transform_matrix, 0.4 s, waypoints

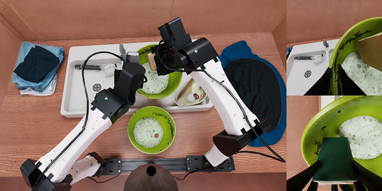R 371 -21 331, 46 37 -81, -79 -24 -56, 55. L 353 76 320, 87 -3 -49, -10 -99 -12, 7. Camera 3 19 887, 38 2 -93, -3 -100 -4
right matrix: 0.404 -0.790 0.461 0.371 -0.896 -0.242 0.371 -0.021 -0.182 -0.564 -0.806 0.331; gripper: 0.055
left matrix: 0.477 -0.100 0.873 0.353 -0.151 -0.988 -0.030 0.076 0.866 -0.117 -0.486 0.320; gripper: 0.007

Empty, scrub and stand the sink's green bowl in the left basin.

right matrix: 0.305 -0.864 0.400 0.355 -0.951 -0.251 0.182 -0.078 -0.057 -0.436 -0.898 0.315; gripper: 0.014
left matrix: 0.478 -0.083 0.874 0.354 -0.149 -0.989 -0.012 0.079 0.865 -0.125 -0.485 0.322; gripper: 0.000
